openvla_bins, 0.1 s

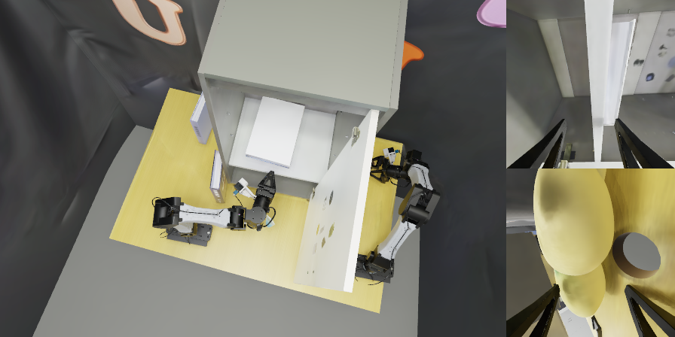R 529 -2 1545, -81 -14 57, 44 50 74, 94. L 65 31 1256, 31 -90 30, 4 -30 -95, 66. Camera 1519, 0 -31 -95

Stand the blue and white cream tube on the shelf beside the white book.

123 126 130 128 128 129 254 128 134 130 131 121 136 178
